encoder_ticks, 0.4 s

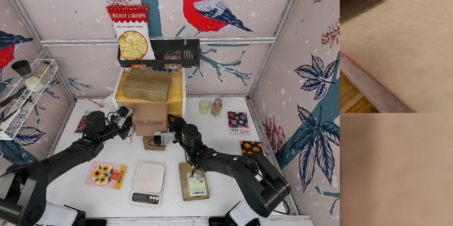R joints 36 89 40 41 7 -86, 389 -56 213, 87 46 -15, 15 4 99, 50. L joints -17 83 45 19 26 18, 394 109 218, 69 -66 -29, -72 -68 -17, 0. Camera -128 -56 876, 65 0 -76, -1 -100 -1
2452,3066,2503,2512,2129,1064,50,1857,2993,2565,2268,2340,2258,0

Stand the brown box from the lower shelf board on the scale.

2472,3084,2521,2532,2144,1073,51,1834,3006,2573,2290,2325,2248,0
